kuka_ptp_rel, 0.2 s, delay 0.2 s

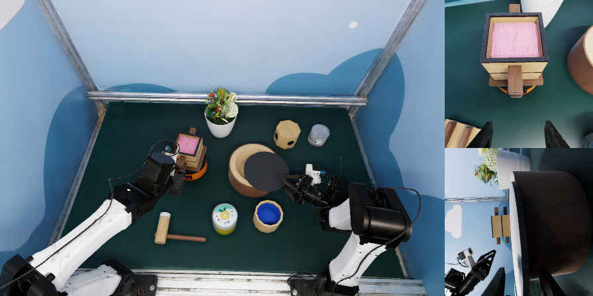R joints -9 107 22 64 -64 71, 340 -206 86, 55 82 -15, -8 -13 -99, 36. L joints -29 68 47 -24 -11 -11, 314 166 167, 70 -17 -69, -23 -97 0, 51. Camera -80 7 901, 56 1 -83, 3 -100 1

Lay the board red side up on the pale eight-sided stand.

R: GRIP(35.1)
L: PTP_REL {A1 0.10, A2 0.24, A3 0.01, A4 0.08, A5 0.07, A6 -0.21}
L: GRIP(52.0)
